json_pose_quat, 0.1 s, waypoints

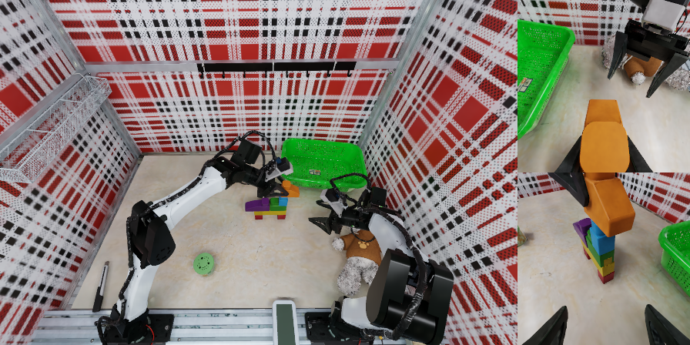R 313 -264 152, 46 78 -42, 86 -51 -1, 71. L 368 -154 211, -4 -85 -52, -100 2 5, 31. Camera -52 -69 805, 64 0 -77, -1 -100 -1
{"right": {"position": [0.313, -0.264, 0.152], "rotation": [0.270, -0.733, -0.417, -0.464], "gripper": 0.071}, "left": {"position": [0.368, -0.154, 0.211], "rotation": [0.364, 0.620, -0.613, 0.328], "gripper": 0.031}}

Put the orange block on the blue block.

{"right": {"position": [0.313, -0.265, 0.152], "rotation": [0.269, -0.732, -0.423, -0.462]}, "left": {"position": [0.372, -0.146, 0.205], "rotation": [0.360, 0.617, -0.615, 0.334], "gripper": 0.000}}
